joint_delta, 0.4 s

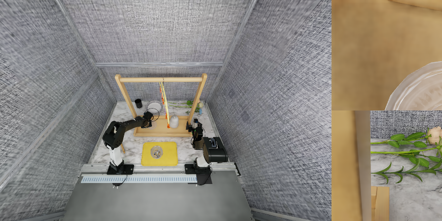R joints -1 87 12 64 0 -2, 367 -308 113, 98 -1 -19, 0 -100 4, 92. L joints -29 111 71 -29 -15 -36, 392 135 28, 43 6 -90, 17 -99 1, 9. Camera -125 -58 892, 63 0 -77, -1 -100 -1

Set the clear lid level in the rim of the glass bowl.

R498300438359489498500 L500486519462498501491
